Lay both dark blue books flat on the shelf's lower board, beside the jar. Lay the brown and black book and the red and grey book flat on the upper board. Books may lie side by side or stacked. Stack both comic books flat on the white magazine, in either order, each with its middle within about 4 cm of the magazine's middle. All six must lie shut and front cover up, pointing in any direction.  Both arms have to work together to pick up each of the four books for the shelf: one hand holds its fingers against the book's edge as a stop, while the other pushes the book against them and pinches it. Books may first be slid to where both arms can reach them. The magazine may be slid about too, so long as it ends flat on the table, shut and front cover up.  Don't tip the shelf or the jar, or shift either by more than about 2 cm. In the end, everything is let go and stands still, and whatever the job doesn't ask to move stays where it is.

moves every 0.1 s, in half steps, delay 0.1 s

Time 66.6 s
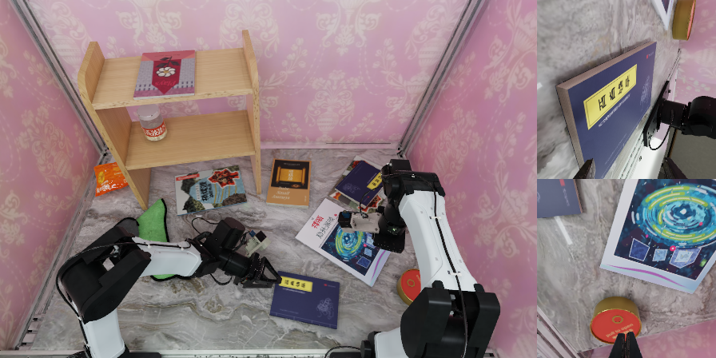C551 R570677341505600505536494593000 L503707327586546477545411490049

R571466501505554490500
R571474495505554490500
R569494487505556490500
R566506484506556489500
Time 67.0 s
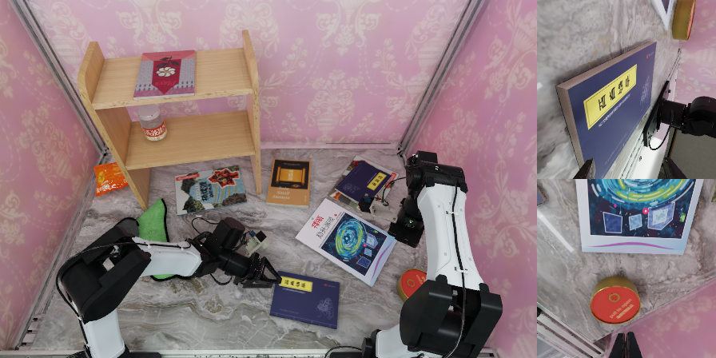C551 R579674341509599506557490582000 L503707327586546477545411490049

R562520482508556488500
R559526479511556488500
R558532480514556485500
R559540482514556485500
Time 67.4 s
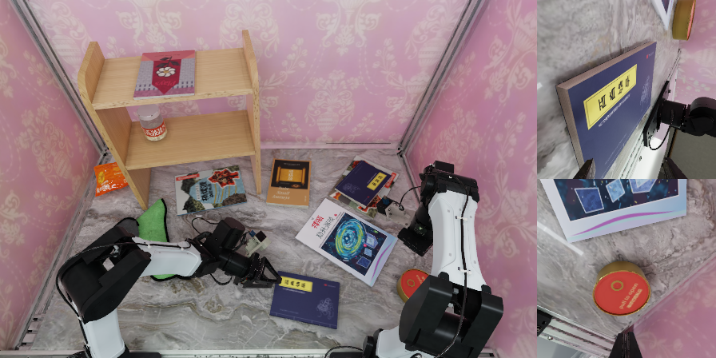C551 R588680337512599502579489560000 L503707327586546477545411490049

R558548483514556485500
R556548487514552485500
R547534495514540485500
R538524498512530486500
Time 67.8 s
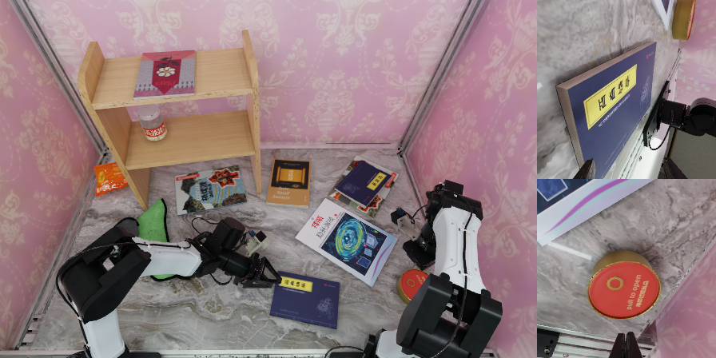C551 R594689332515599500590487541000 L503707327586546477545411490049

R530516497508522488500
R524516494505518490500
R522512494503514492500
R519510494502512493500
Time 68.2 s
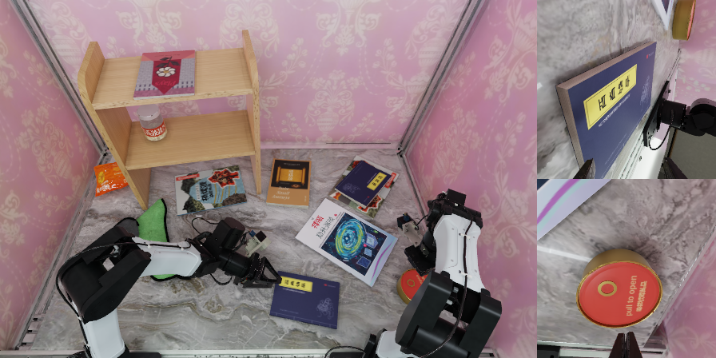C551 R596695330516599499594485531000 L503707327586546477545411490049

R517508495500510492500
R516508494499510493500
R516510494499510493500
R517510492497510494500
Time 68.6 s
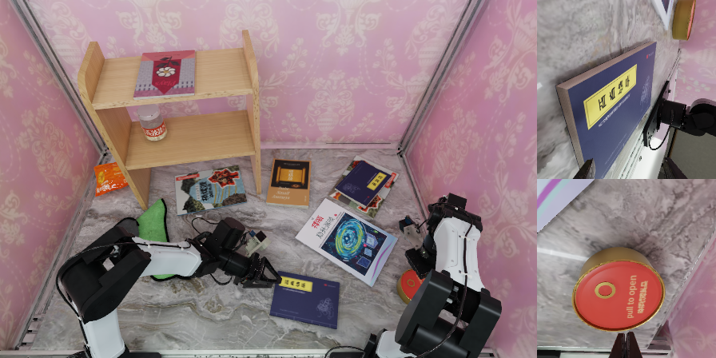C551 R597696329516599498595485528000 L503707327586546477545411490049

R516508494497508494500
R514504498497506494500
R511502498500504494500
R510500499500504494500
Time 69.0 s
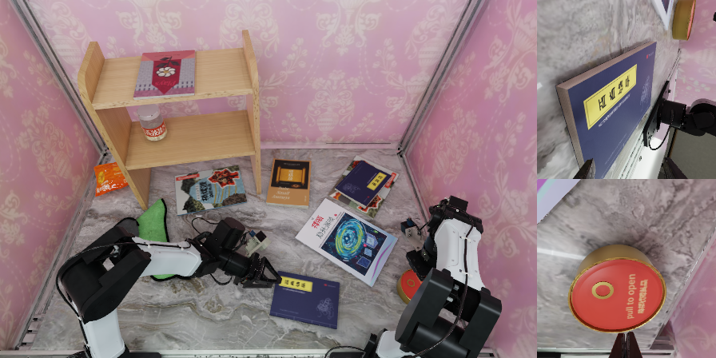C551 R598698329516599498595485526000 L503707327586546477545411490049

R510500499499504496500
R511498501500504494500
R510498502500504494500
R508498500
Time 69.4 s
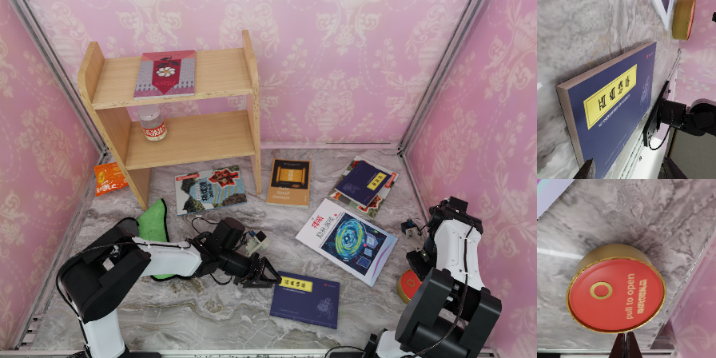C551 R599698329517598497595484525000 L503707327586546477545411490049

R506498500
hold
hold
R523514496506514495500
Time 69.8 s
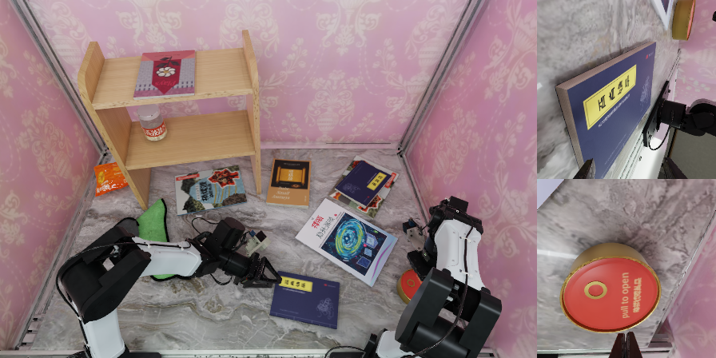C551 R599698328519598497595483524000 L503707327586546477545411490049

R544528490513528491500
R560536492515528489500
R562530503516520488500
R559520517513512488500
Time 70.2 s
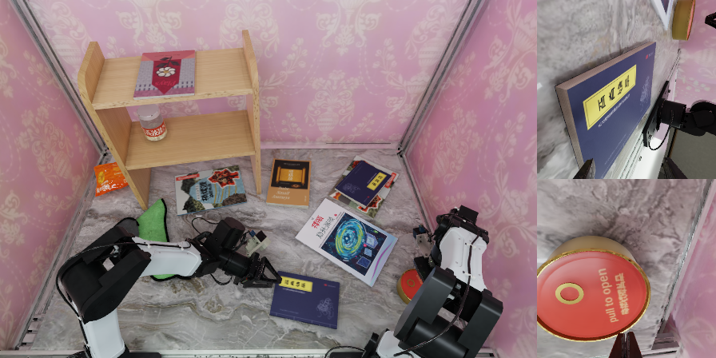C551 R606703325521598498597479510000 L503707327586546477545411490049

R550516520512506489500
R539516516509504492500
R529512511507502493500
R522510507
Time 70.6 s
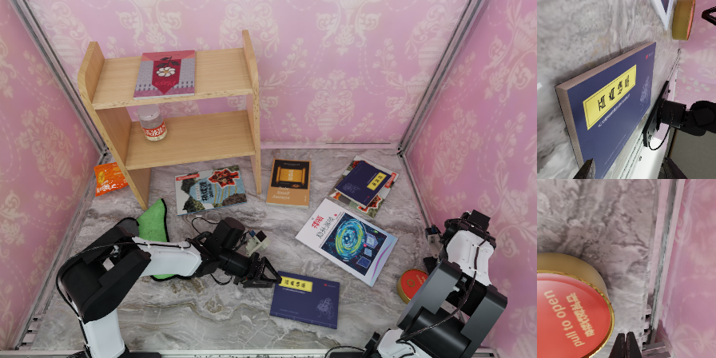C551 R613705327526597502597474503000 L503707327586546477545411490049

R520508504
R518508500
R518506500
R517504501
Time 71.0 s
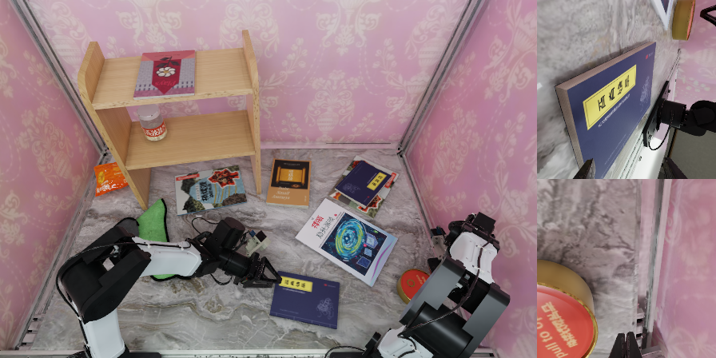C551 R616706327527596502596473501000 L503707327586546477545411490049

R514502504500494500500
R510500508501494501500
R507498510501494501500
R507494510503494500500
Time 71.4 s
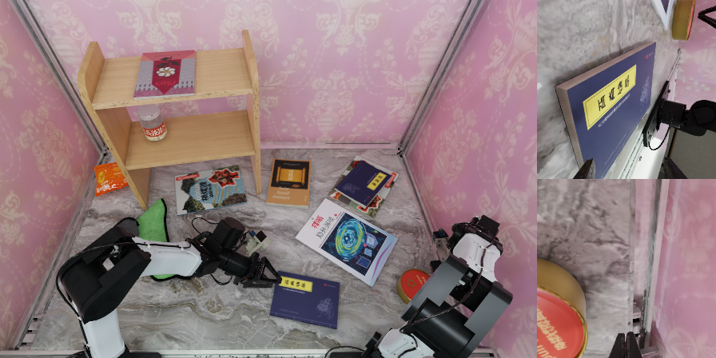C551 R617707326526597500597474501000 L503707327586546477545411490049

R505492512504494499500
R505492512504494499500
R505492512504494499500
R505492512
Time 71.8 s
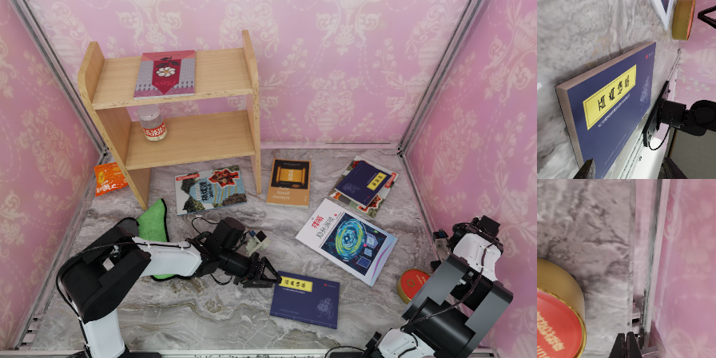C551 R618707326526597500597474503000 L503707327586546477545411490049

R504494510
R501498504
R500500503
hold
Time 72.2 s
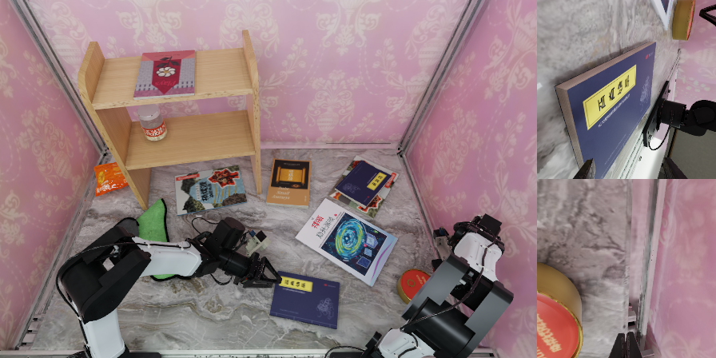C551 R618706327526596502596474504000 L503707327586546477545411490049

hold
hold
R489520499498500504500 L503472503509494492500
R480538499498500507500 L505440509518488484500
R480538499498500507500 L504442507518490484500
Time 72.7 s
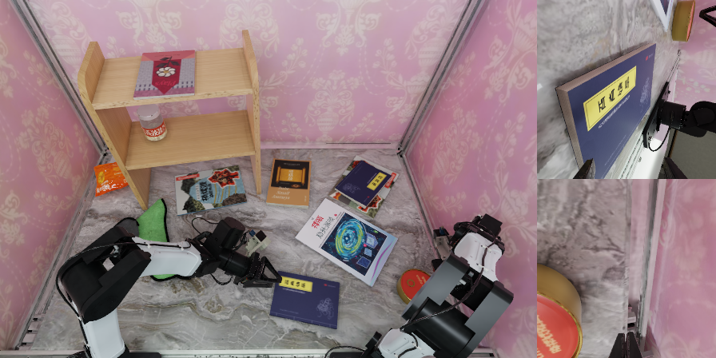C551 R618707327526596503596473504000 L503707328586545478544411490049

R476548495495502507500 L495454494513490488500
R476548495 L485480481507492493500
R476538495 L475526469494494505500
R476524495499502501500 L476552470485498513500
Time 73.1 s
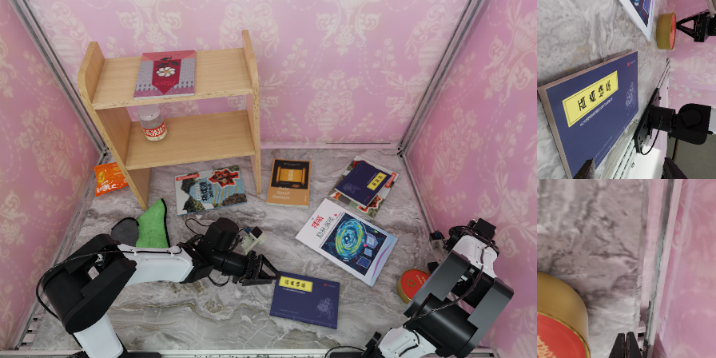C551 R616712327524597502597475504000 L502702327589543485541410488049

R483512496 L483556478484500515500
R482504495500502497500 L491536484491502508500
R479496492 L495512488496504501500
R471496489 L496498490
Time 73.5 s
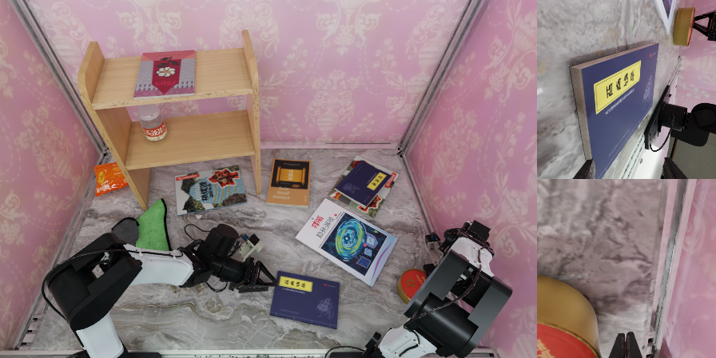C551 R615713327524597503597476504000 L500707325587546483545411492049

R468496486499504499500 L498498491
R456504481496506501500 L498498491
R449508479493506504500 L496498490
R442510477493506504500 L496498490
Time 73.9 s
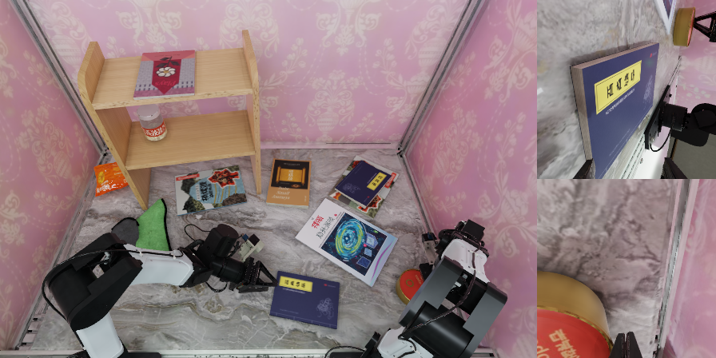C551 R611712327526596505596473504000 L500707325587546483546411492049

R443510476493506504500 L496498490
R446510473493506504500 L498498491
R452510476491504502500 L498498491
R460510477491504502500 L497498494
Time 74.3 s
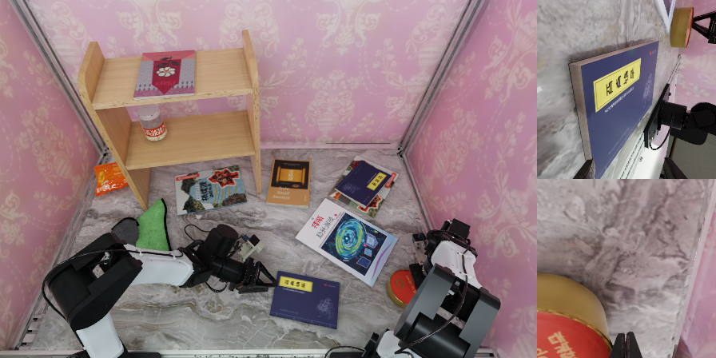C551 R605712327526597505597474504000 L500707325587546482545411493049

R466510477491504502500 L499498496
R476506476491504502500 L501496499
R481502479491502502500 L501494501
R495484480494500503500 L501494501
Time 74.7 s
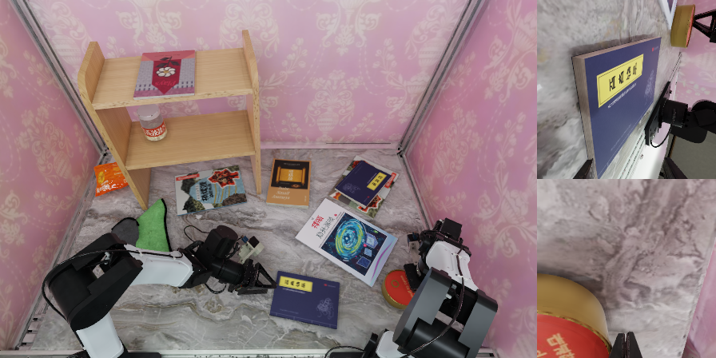C551 R602713327525597504597475504000 L500708324587546481545411493049

R508464482494500503500 L501494501
R509434486497502503500 L501494501
R506414492500504503500 L501496501
R495426491501504504500
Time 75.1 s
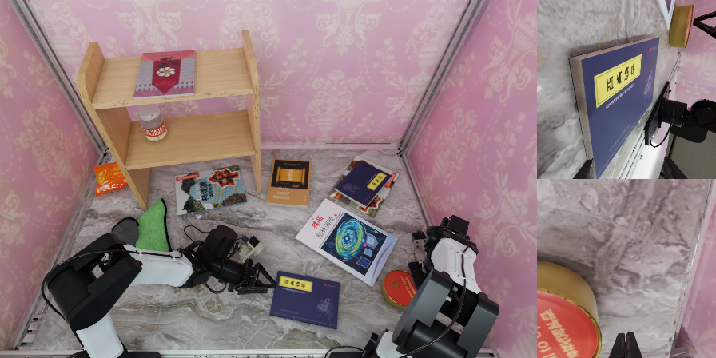C551 R604707327525597503597475503000 L500707324587545482545411492049

R458456495505506512514
R426486502506508519510
R412496510509512522507
R400500512511512525511
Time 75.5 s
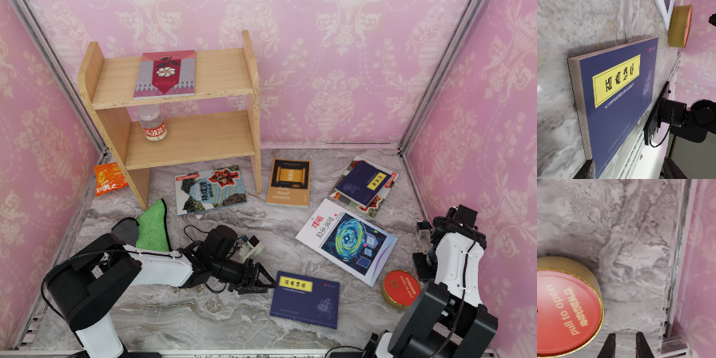C551 R599698330521597508598479501011 L500707324587545482545411492049

R398502503510516526512
R393506497510518529507
R420508492504516523500
R421508490504516523514
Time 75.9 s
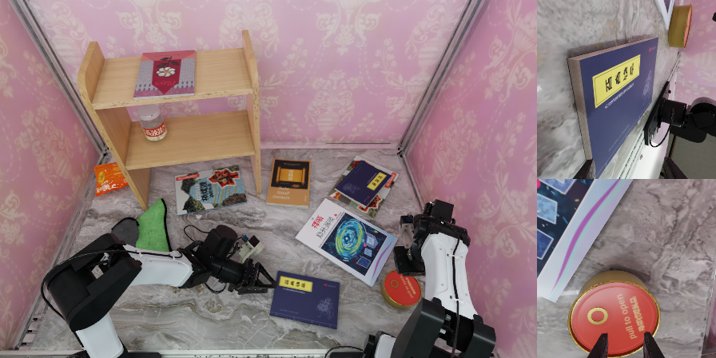C551 R585697333511598515599489496022 L500707324587545482545411492049

R417504492504516526514
R404502495506514527507
R398500492506514530514
R397502491504514531514
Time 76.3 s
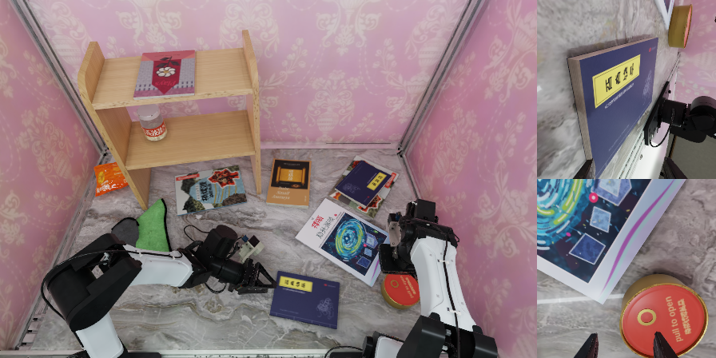C551 R573696334502598520600500493042 L500707324587545482545411492049

R399504486504516531507
R399506484503516533514
R400510485502516536514
R404510489504514534508
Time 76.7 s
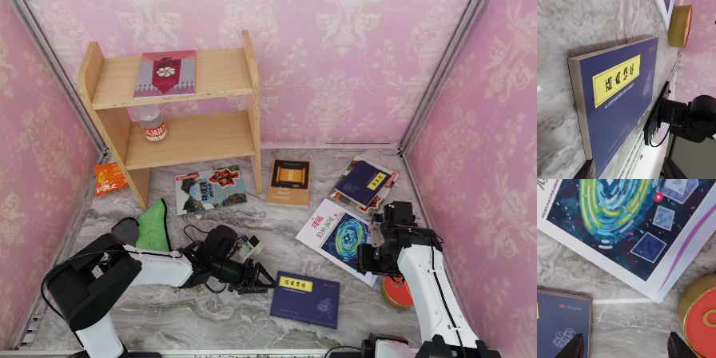C551 R560696334490597524599512491059 L500707324587545482545411492049

R408514481500514535515
R408516473497512535514
R413518466493512534507
R426526457487510528512
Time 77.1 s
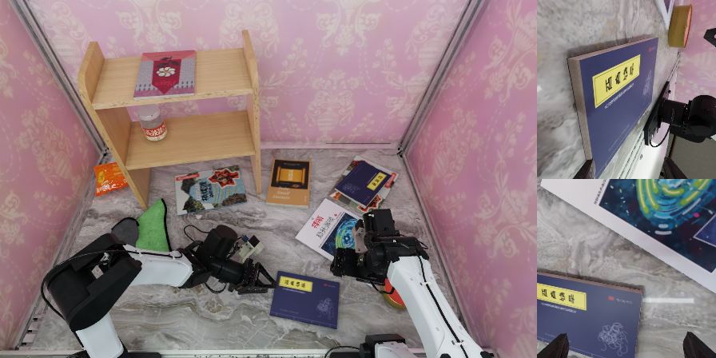C551 R546697330476594524595528489077 L500707324587545482545411492049

R441530456485508522512
R457532455485508516506
R466528463487506512500
R473522467488504511500
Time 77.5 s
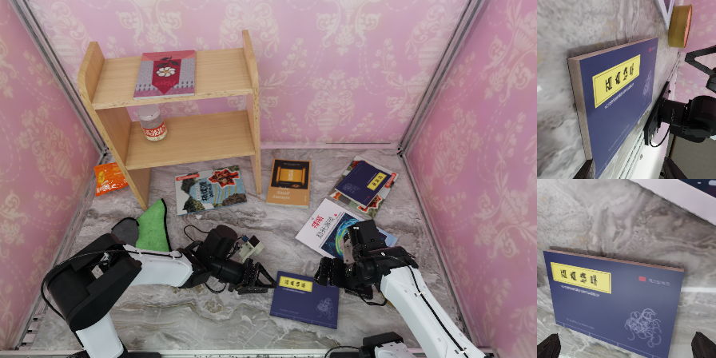C551 R537701324467593518592536485088 L500707324587545482545411492049

R480516478492504510500
R491518481493502504500
R500520482492502500500
R502522482490500495500
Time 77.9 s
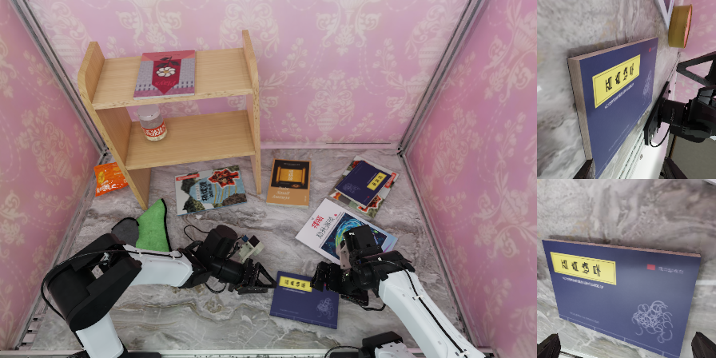C551 R535703321464592515591538483088 L500707324587545482545411492049

R505526479488500495500
R508528476486498494500
R510528475488498492500
R510524478489498494500
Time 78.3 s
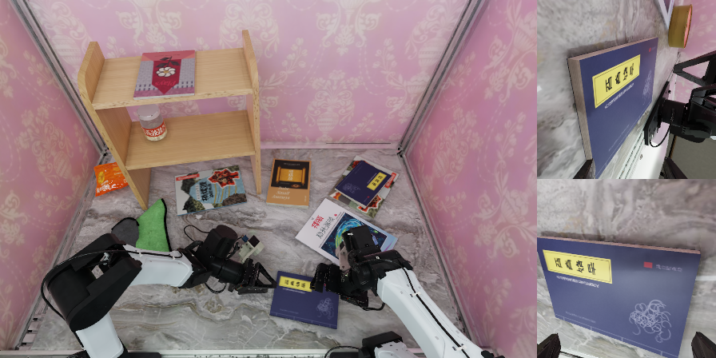C551 R535705321465593512591537482088 L500707324587545482545411492049

R508520479492498494500
R509518481492498494500
R508516482493498495500
R508516482493498495500
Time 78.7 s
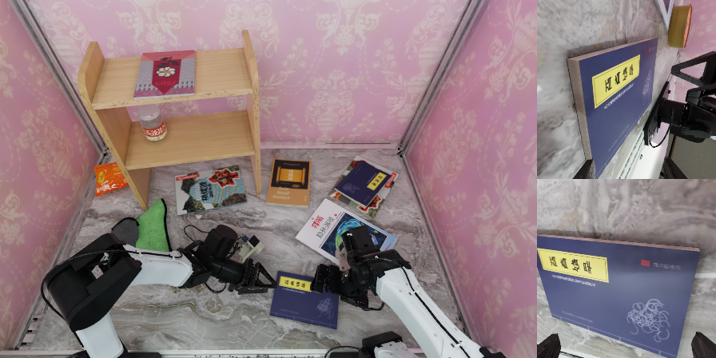C551 R535705320465593511591536481088 L500707324587545482544411492049

R508516482493498495500
R507512483495500494500
R505508490
R503504497
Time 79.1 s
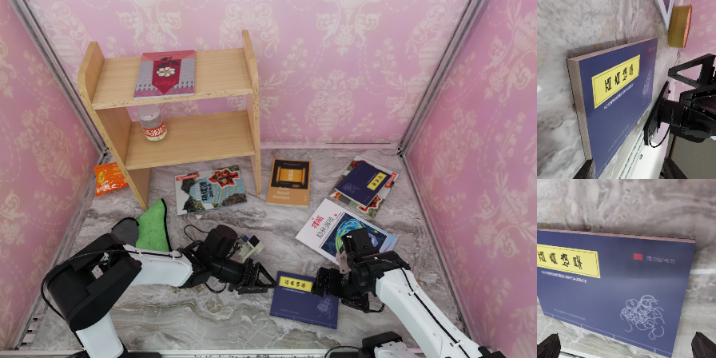C551 R536707318467594508592534481088 L500707324587545482544411492049

hold
hold
hold
hold
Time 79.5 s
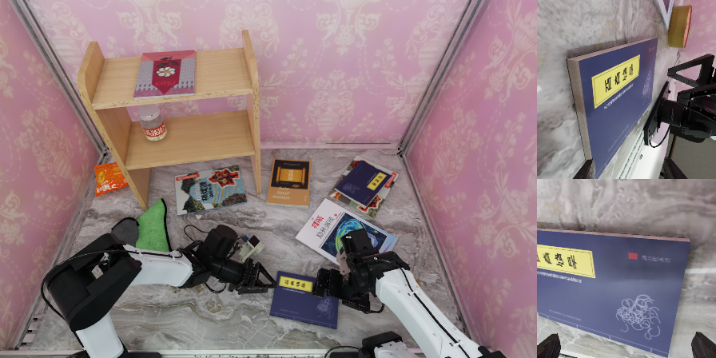C551 R536707318468594508592533481088 L500707324587545482544411492049

hold
hold
R500518506 L515508508503498497500
R499538511503500503500 L532516517506498495500
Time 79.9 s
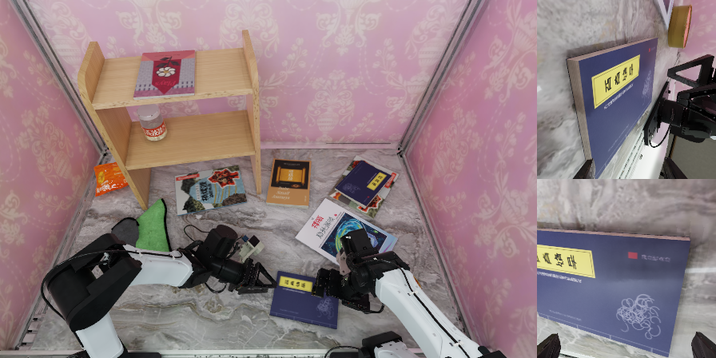C551 R536708318468594508592533480088 L500707324588545482544411491049

R497540508500500503500 L524536508501498499500
R494530511 L507560496495498507500
R492514515507500505500 L496560490492498510500
R494510514507500505500 L498554489491498508500
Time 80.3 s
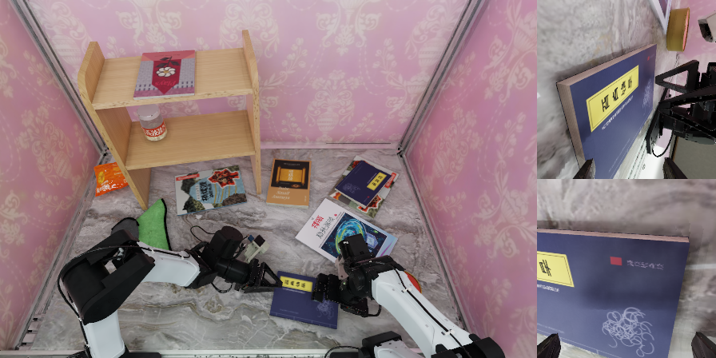C551 R536714317468595506593532480088 L504710325588544482543410489049

R495510510 L502546487493498507500
R495510510 L506538486493498504500
R495512510 L509530486494498503500
R495514507 L508528488494500503500
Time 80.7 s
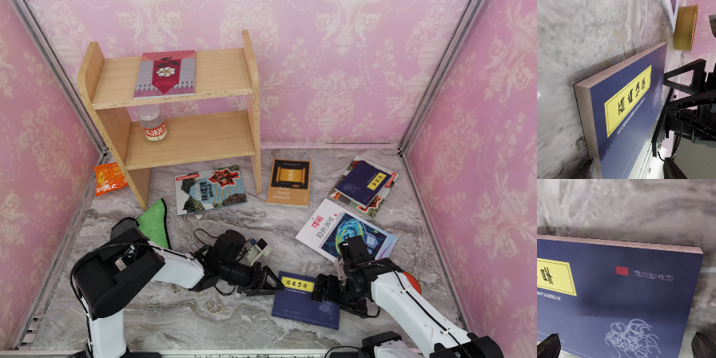C551 R536715317468595507592533480088 L505713325588544482542410489049

R495514507 L506528489494498505500
R495512507501500504500 L506526489494498505500
R491512508 L509524489494500505500
R488510508504498507500 L513524488496500504500
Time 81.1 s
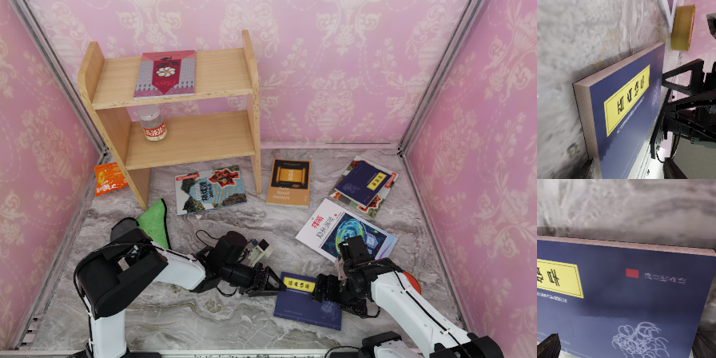C551 R536715317468595507592532480088 L506713324589543482541410489049

R485508511505498509500 L516522488
R482506513505498512500 L519522485
R478506514506496513500 L522520486
R472502517508496517500 L525520486499504501500
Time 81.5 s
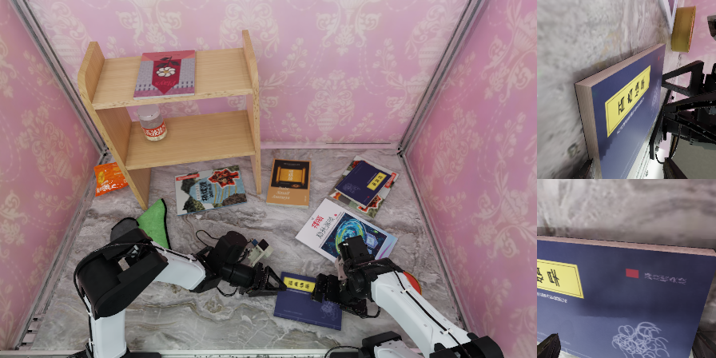C551 R536715317468595507592532480088 L506713324589543482542410490049

R469480525513496518500 L526518484
R464460532519494521500 L525518483
R470456532516498515500 L522518483
R473450530515500511500 L518518481
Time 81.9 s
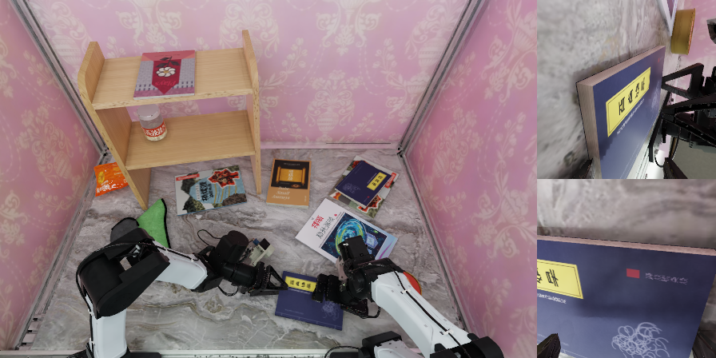C551 R538715317471595507593530478089 L508713325589543482541410490049

R469448534509500498500 L511518482
R466448534504502486500 L508520485
R457444542502498485500 L504518502503502500500
R449444548505496490500 L502518517507498499500
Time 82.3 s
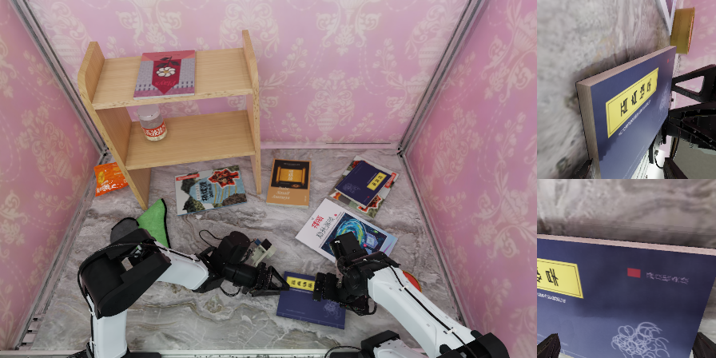C551 R538712317482598505596519479089 L508713325589543482541410490049

R446450565511494506500 L500518521504500502500
R443458581519490521500 L499518525501502501500
R445468588520490528500 L501518531
R447472591520486528500 L501516534
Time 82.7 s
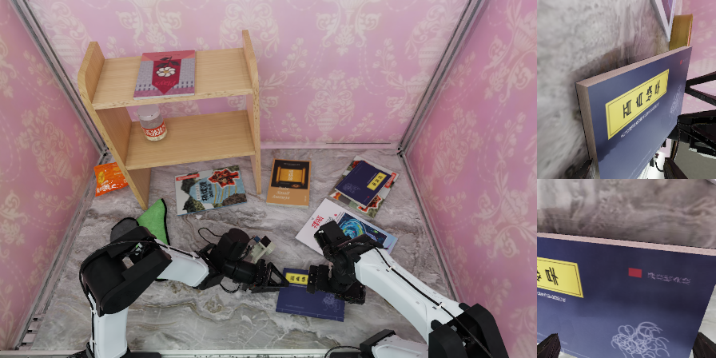C551 R537708321492600501598508480089 L508713328589542483541409489049

R447472594520484528500 L501514537
R447472594520484528500 L500514535501504501500
R450472594518484526500 L500512533
R450474591516484526500 L500512533
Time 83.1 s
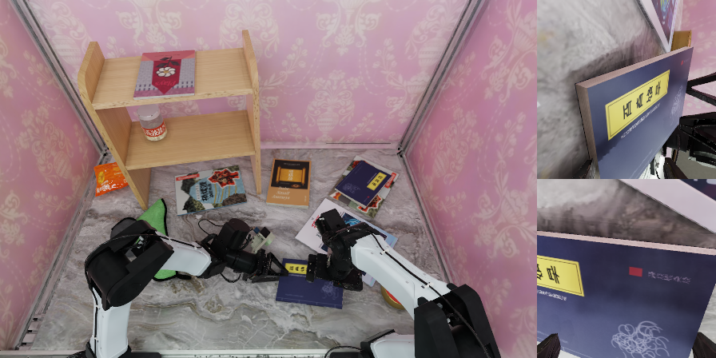C551 R536707329491600502598509483089 L508713336589543485542410489049

R453476588516482526500 L500510533499506499500
R456476586514482525500 L501510531499506499500
R459478580513482523500 L503510530499508499500
R461478576509482522500 L501508528499508499500
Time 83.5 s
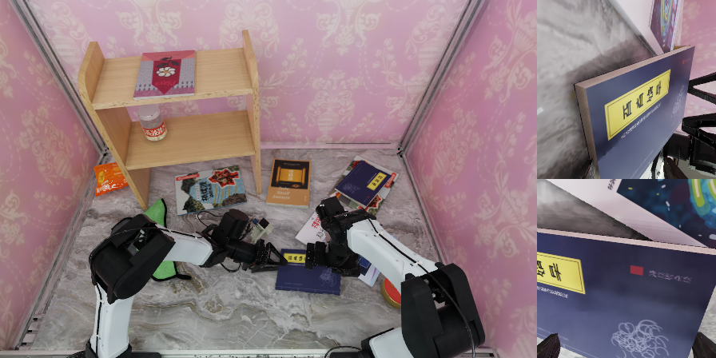C551 R536707337490600502599510486089 L508713343589543487542410489049

R461480573509484522500 L501508528497508497500
R461480573507484520500 L500508527497508497500
R462482572507484520500 L503508527497510497500
R465482572507484520500 L503506527497510497500
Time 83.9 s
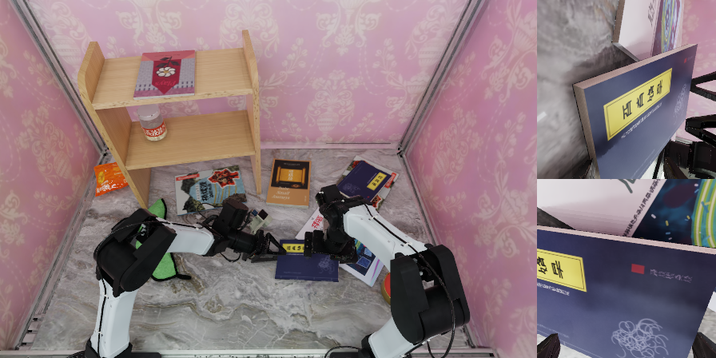C551 R535706346490599502599510490089 L507713352589544489543410489049

R465482572507482520500 L503506527496510496500
R465482569505482520500 L503506524496510496500
R467484568505482520500 L503506524495510494500
R467486565503484519500 L503504524496510496500
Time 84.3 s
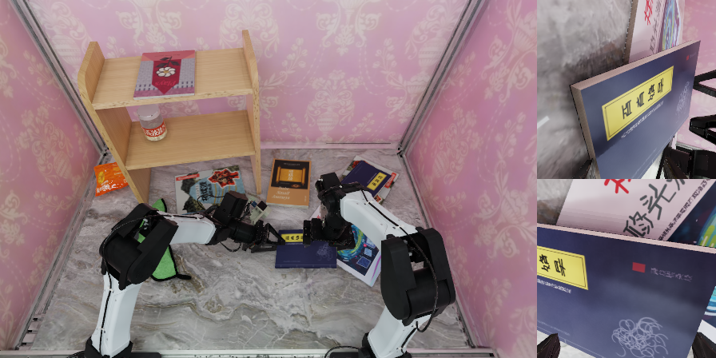C551 R535705355489599502599511495089 L507713360589544490543411488050

R465484566505484520500 L504504526495510494500
R464482568505484520500 L504504526495510494500
R460486566510484529500 L505504517495510494500
R456490564512482537500 L505506506493510495500
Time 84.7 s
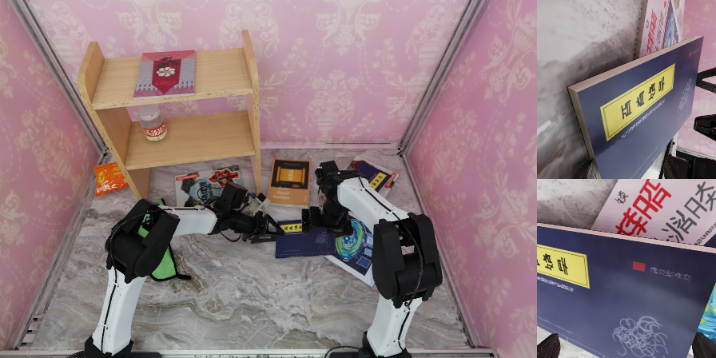C551 R535705363488599503599512499089 L506713367589544491543411488050

R469512534506484546500 L506506492493510495500
R482528516503488551500 L506508486492510497500
R490532507501490543500 L500514473487510498500
R497530500498492531500 L493520463482510500500
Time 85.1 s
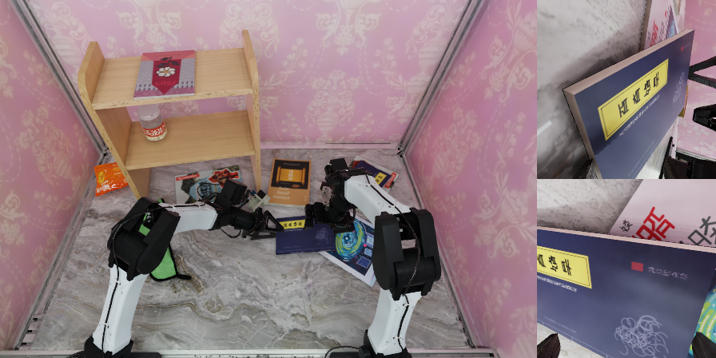C551 R536708366473596502596527500089 L506712369589544490543411489050

R505520506501494516500 L486526464479508503500
R514516506501496507500 L482530468480506507500
R513516502 L482530471483504508500
R507514502 L491530473484502506500
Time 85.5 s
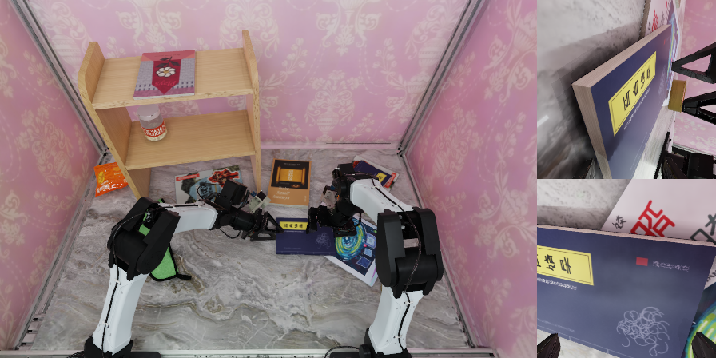C551 R537710366470595502595530502089 L505713367589544487543410491050

R500514503498498507500 L503528473484502506500
R497514503500498508500 L503528473484502506500
R494514503497498508500 L507524478488502505500
R496514501495498507500 L505520488490500504500
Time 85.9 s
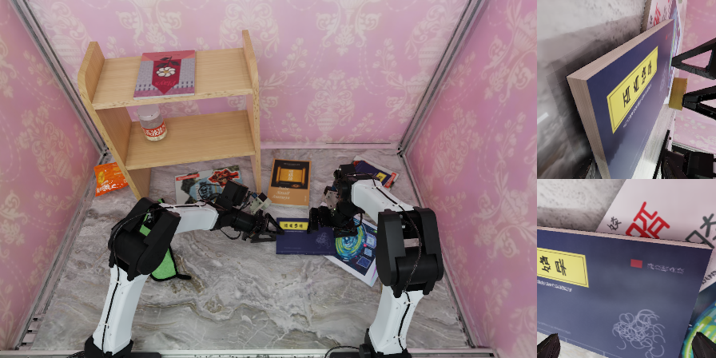C551 R537711366469595502595531502089 L507713365588544485543410491050

R496514501495498507500 L503516494493500501500
R494512503497498506500 L506512500496500501500
R496508504497498506500 L507512502
R496508504497498506500 L506514500
